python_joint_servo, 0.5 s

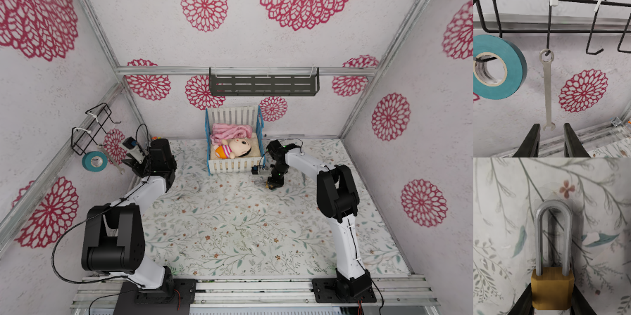R joints 22 135 108 -61 -9 -57, 421 -106 19, 1 16 -99, 98 -19 -2, 35. L joints 1 95 59 19 -73 -16, 391 469 262, 28 96 -7, 96 -28 2, 26. Camera -57 52 804, 64 1 -77, 0 -100 -1
right.servo_j([0.380, 2.348, 1.887, -1.058, -0.149, -0.988])
right.gripper.move(0.035)
left.servo_j([0.018, 1.655, 1.025, 0.335, -1.268, -0.287])
left.gripper.move(0.026)

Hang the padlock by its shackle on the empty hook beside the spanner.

right.servo_j([0.384, 2.086, 1.655, -0.866, -0.298, -0.778])
right.gripper.move(0.000)
left.servo_j([-0.055, 1.334, 0.857, 0.071, -0.902, -0.448])
left.gripper.move(0.066)
